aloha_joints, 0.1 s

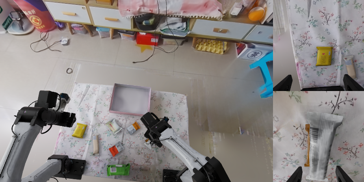R joints 41 89 54 -56 0 71, 185 -149 51, -1 -2 -100, -50 -87 2, 56. L joints 3 69 62 -73 2 7, 220 314 162, 19 -3 -98, -8 -100 1, 84. Camera 70 -48 920, 41 3 -91, 10 -99 2
[0.051, 1.199, 1.085, -1.269, 0.040, 0.116, 0.89, 0.719, 1.556, 0.940, -0.975, 0.008, 1.239, 0.59]

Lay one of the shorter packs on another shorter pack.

[-0.008, 1.197, 0.949, -1.191, 0.013, 0.061, 0.89, 0.789, 1.524, 0.972, -1.022, 0.002, 1.132, 0.59]
